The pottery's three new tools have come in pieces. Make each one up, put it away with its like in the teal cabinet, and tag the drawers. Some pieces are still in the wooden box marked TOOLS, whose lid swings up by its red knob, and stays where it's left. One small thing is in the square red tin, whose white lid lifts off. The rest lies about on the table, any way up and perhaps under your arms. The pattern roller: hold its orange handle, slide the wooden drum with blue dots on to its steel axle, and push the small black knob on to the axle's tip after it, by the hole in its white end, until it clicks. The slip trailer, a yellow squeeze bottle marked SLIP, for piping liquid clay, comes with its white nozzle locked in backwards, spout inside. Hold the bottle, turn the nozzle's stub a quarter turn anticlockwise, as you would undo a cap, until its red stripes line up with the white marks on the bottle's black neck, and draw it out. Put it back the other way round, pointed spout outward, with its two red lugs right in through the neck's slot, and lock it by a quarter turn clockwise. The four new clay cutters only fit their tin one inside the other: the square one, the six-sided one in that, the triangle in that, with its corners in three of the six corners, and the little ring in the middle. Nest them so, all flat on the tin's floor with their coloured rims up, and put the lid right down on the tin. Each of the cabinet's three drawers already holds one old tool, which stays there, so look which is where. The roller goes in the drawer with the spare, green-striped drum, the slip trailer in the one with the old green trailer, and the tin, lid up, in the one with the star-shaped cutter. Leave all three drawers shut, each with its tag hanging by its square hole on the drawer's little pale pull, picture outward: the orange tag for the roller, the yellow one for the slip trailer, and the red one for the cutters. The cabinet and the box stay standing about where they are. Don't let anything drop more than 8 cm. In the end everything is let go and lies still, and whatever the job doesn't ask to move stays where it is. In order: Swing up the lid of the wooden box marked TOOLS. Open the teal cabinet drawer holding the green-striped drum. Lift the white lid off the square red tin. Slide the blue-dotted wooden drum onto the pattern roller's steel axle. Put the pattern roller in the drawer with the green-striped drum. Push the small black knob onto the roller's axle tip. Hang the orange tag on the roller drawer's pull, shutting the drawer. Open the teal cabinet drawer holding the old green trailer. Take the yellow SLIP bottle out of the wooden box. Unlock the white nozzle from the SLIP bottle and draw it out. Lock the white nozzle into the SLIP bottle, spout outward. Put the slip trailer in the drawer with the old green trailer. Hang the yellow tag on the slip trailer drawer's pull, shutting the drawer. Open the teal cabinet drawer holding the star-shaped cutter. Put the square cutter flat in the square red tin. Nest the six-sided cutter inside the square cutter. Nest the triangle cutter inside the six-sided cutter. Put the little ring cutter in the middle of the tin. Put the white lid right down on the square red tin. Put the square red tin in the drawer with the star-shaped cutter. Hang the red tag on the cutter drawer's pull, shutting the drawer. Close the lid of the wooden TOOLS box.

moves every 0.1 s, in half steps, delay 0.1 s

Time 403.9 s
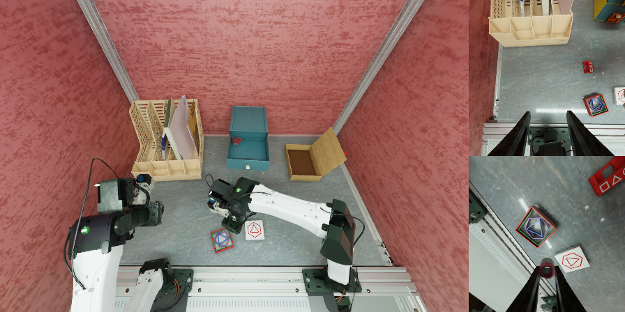C551 R503677303490599489547514587020 L437644310500586551600499501055

R467512479499494491490
R460512481500494494490
R463514480500494494490
R479508482500496494490
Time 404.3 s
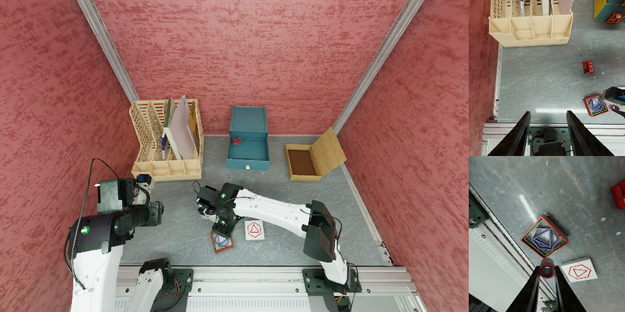C551 R496682301494599488544514589020 L437644310500586551600499501055

R491506488
R497504490
R499506491
R497512490
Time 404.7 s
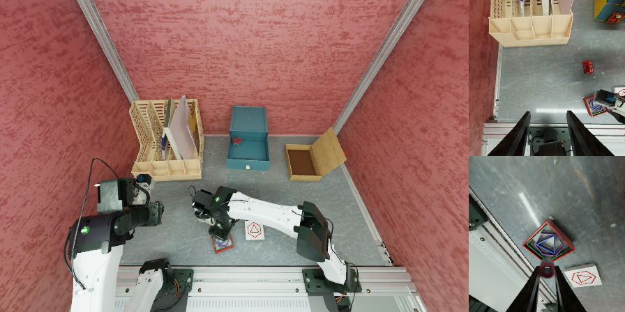C551 R494684300496599487543514589020 L437644310500586551600499501055

R500518489499500496490
R499518491
R499518491
R500514489
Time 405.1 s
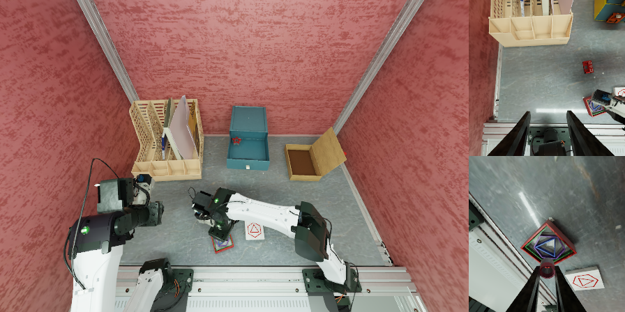C551 R494687299497599487543514589020 L437644310500586551600499501055

R499506491
R499502491
R501500492
R502500490
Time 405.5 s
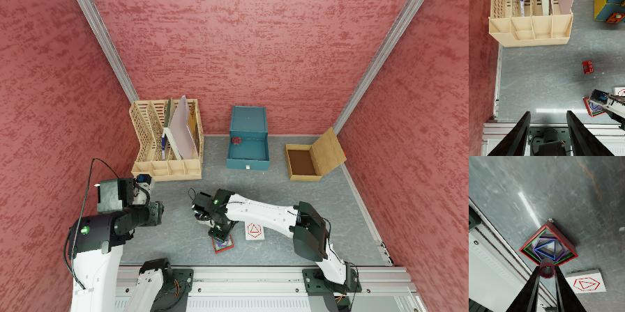C551 R493688299497599487543514589020 L437644310500586551600499501055

R502498490
R503498492
R504498495
R502498501
hold
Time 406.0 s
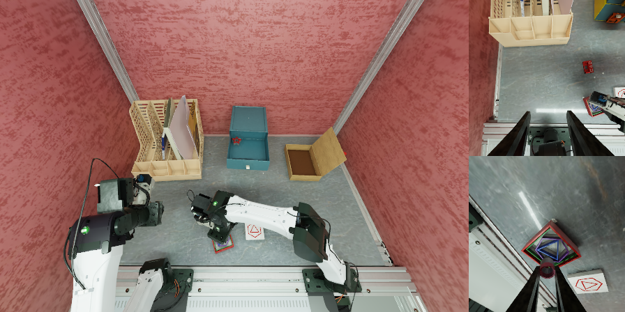C551 R493688298497599487543514589020 L437644310500586551600499501055

hold
R499504497501498498490
R496510494
R495514492503496499490
R493514495
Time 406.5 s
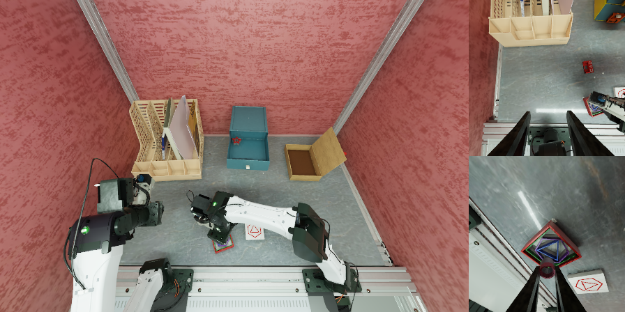C551 R493689298498599487543513590020 L437644310500586551600499501055

R495512502
R497514509
R497516514
R498514512
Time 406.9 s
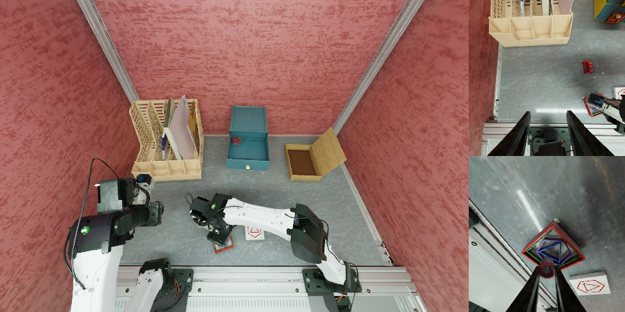C551 R493690297499599487542512590020 L437644310500586551600499501055

R498510510
R499506508
R499504508
R500504506
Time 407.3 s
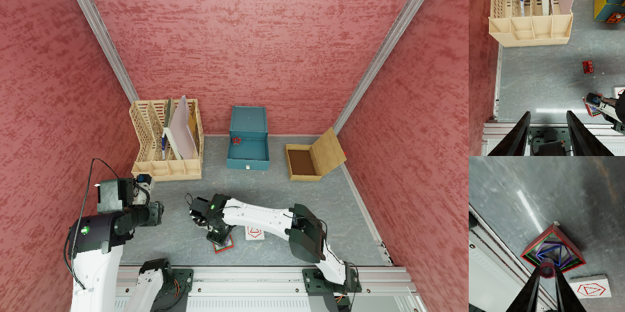C551 R492691297498599488542512590020 L437644310500586551600499501055

R501504504
R501502503
hold
hold
hold
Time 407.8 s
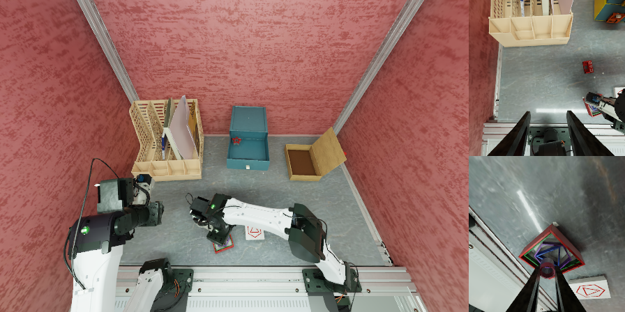C551 R492692298498599488541512590020 L437644310500586551600499501055

R499504502
R499506502
R501508504
R501508504
R501508504
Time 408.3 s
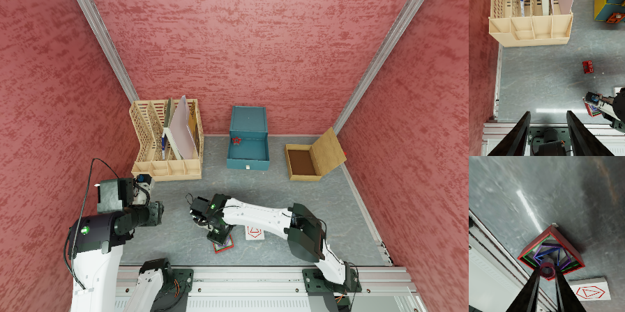C551 R492693298498599488541512590020 L437644310500586551600499501055

R501510503
R501510503
R501508504498502499490
R498504506
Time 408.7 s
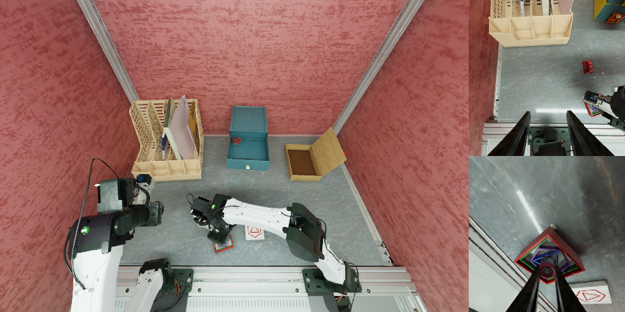C551 R492694299498599488541512590020 L437644310500586551600499501055

R496502505
R493502506
R493502506
R493502506
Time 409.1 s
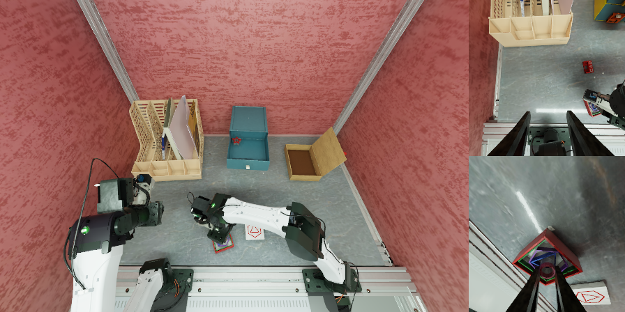C551 R492694300498599488542512590020 L437644310500586551600499501055

R493500506
R491492507
R491490507
R492492505
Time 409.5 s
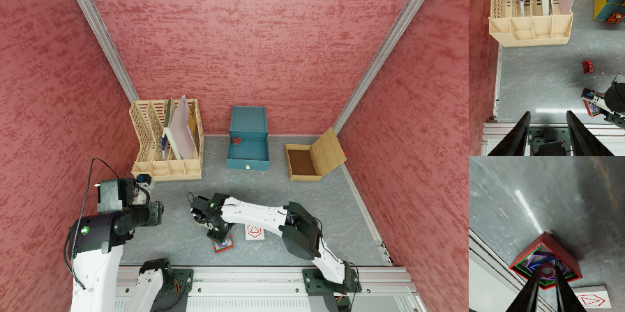C551 R492696300499599487542512590020 L437644310500586551600499501055

R492494505
R493496502
R496500501
R496500501
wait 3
R498500499501500503514
R498500499501500503510
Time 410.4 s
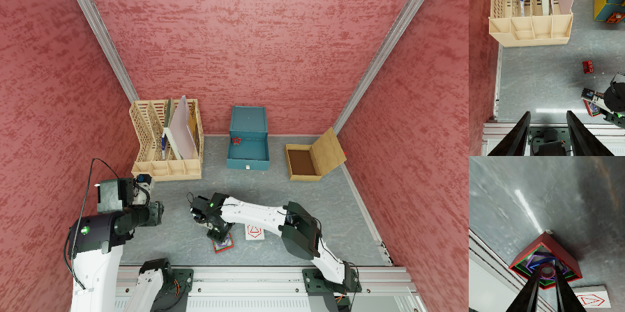C551 R492696300500599487542512590021 L437644310500586551600499501055

R498500499501500503508
hold
R499492502
R500492500
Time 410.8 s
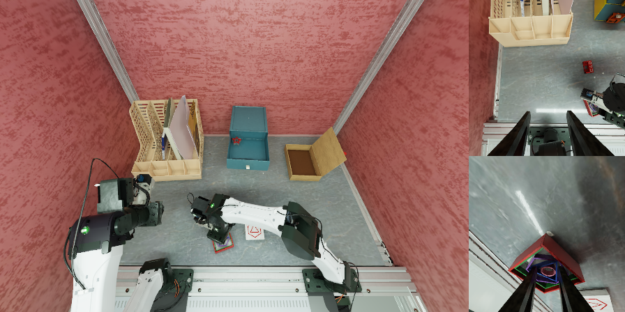C551 R491697300498599487541513590030 L437644310500586551600499501055

R504482499499500497500
R507470498
R507456498
R507446498
R508432501
R508420501501500504500
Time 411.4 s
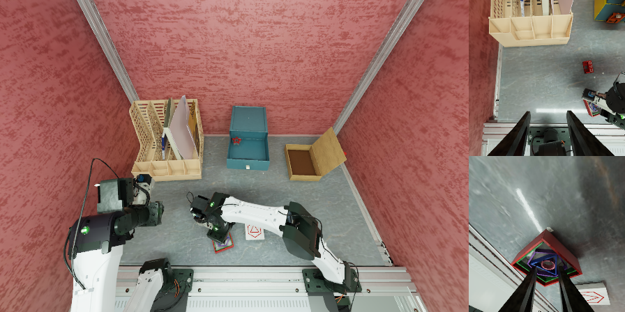C551 R492694300500599487542512590030 L437644310500586551600499501055

R508430501
R509446499
R505460498
R503468499
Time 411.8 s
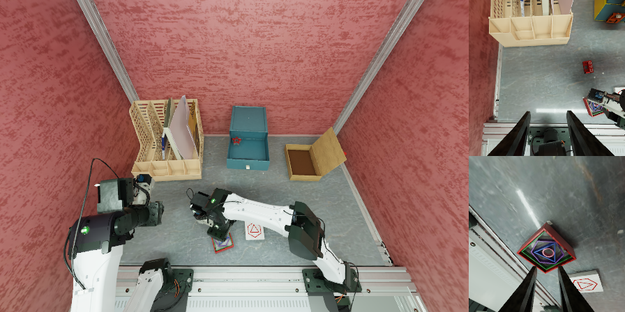C551 R493689300499599487542512590030 L437644310500586551600499501055

R501470498
R500470500
R500472500
R497476501
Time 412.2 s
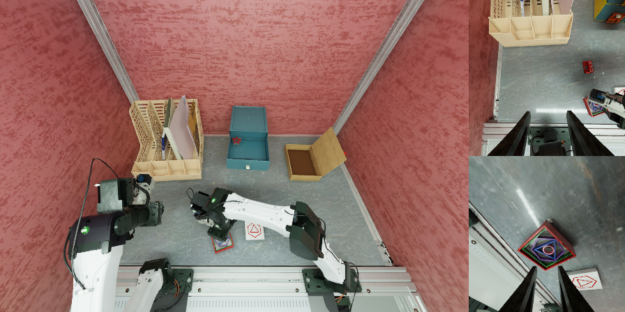C551 R493688300500599487542512590030 L437644310500586551600499501055

R497486501
hold
R501506498
R503506499
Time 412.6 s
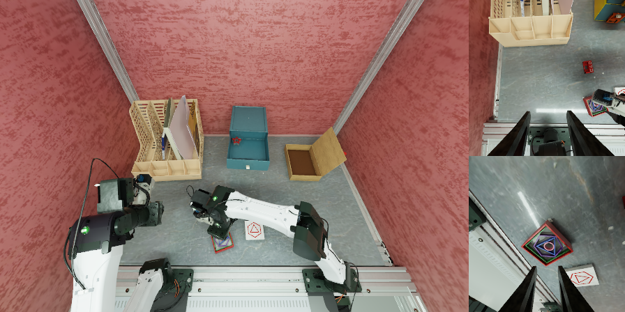C551 R493684300498599488541512590030 L437644310500586551600499501055

R501506498
R501506498
R501506498
R503506499
R503506499
R501506498
R500506500
R500504500
hold
R519502511508486503540
R537500522512470507540
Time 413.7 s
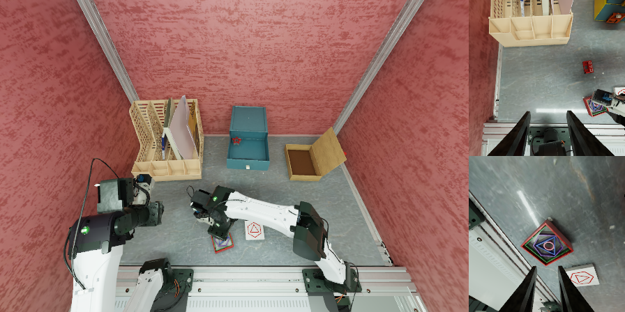C551 R494685300498599487541512590039 L437644310500586551600499501055

R562492527516462508540
R566478535519458513525
R562474533519460513516
R561478531518460509500
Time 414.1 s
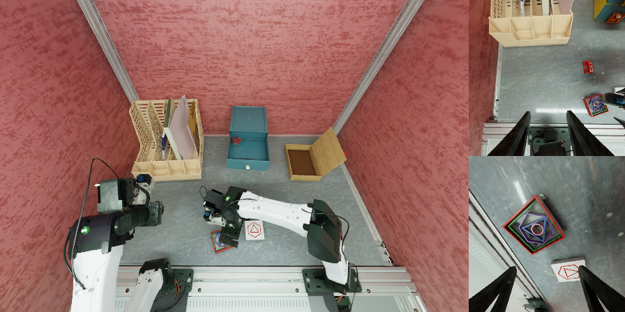C551 R504686302500599490529510595090 L437644310500586551600499501055

R564486528517460506500
R564492523514464503500
R564492523512468502500
R556492523512474502500
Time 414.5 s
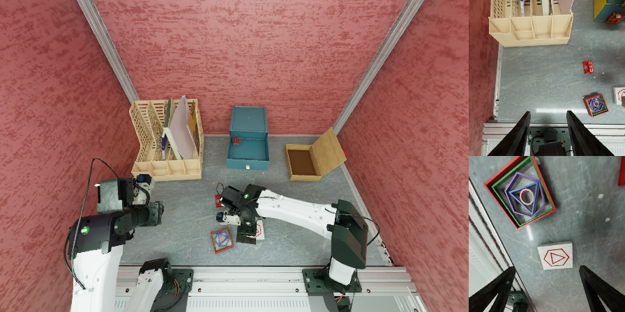C551 R516684306500600496512504599093 L437644310500586551600499501055

R549492518510478502500
R539494514510482502500
R523494513508488503500
R514504509504492501500
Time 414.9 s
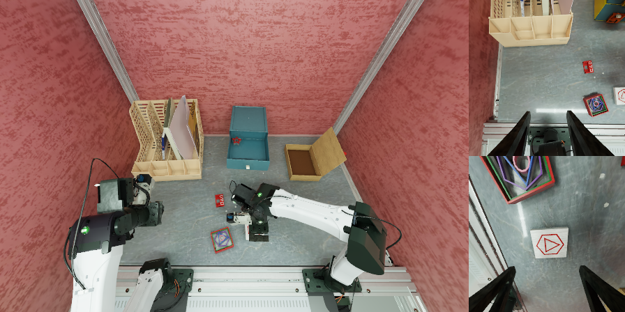C551 R527683308500600499501501600093 L437644310500586551600499501055

R508512507504494501500
R509516505
R508514503
R504510506
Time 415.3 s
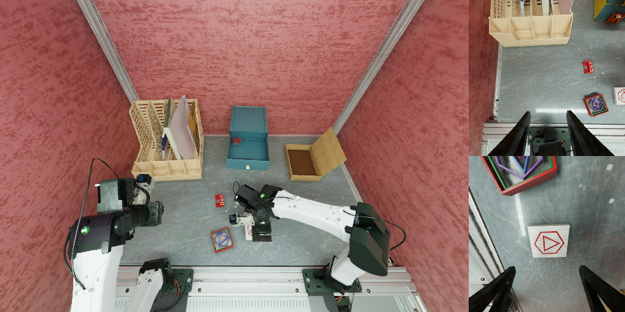C551 R529686308501600500498500600093 L437644310500586551600499501055

R504508506504498501500
R504508508
R502506505
R502502505
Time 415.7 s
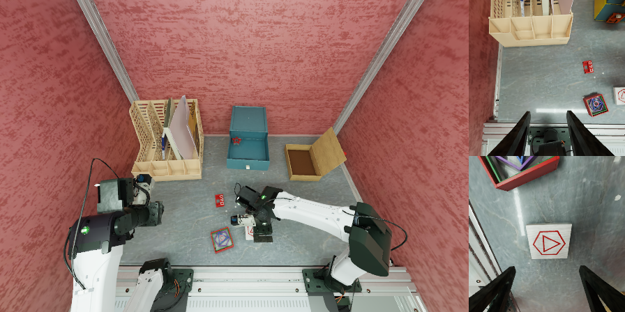C551 R530688309501600500498500600093 L437644310500586551600499501055

R501498504
R498496506
R498496506
R499496504
R499496504
R499496502
